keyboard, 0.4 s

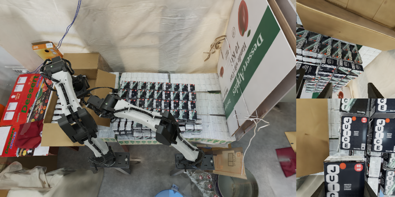R -170 826 353, -3 93 37, 100 4 -2, 48. L -308 750 439, 25 95 21, -37 -11 92, 49. Camera 1041, 0 88 47, 100 0 0

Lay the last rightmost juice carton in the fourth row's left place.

R> d1 x4
